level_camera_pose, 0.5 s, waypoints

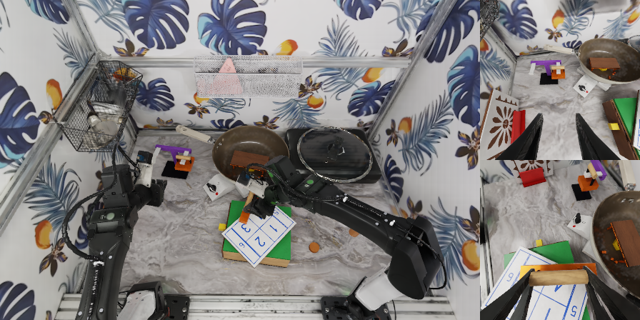R 38 713 404, -63 74 25, 34 -3 94, 68. L -247 639 425, 15 57 81, 98 0 -18, 45. Camera 902, 1 78 62, 100 -1 0
R510678351437574525534497594068 L438660356515557581598500482045

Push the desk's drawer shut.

R510669372442565550562496578027
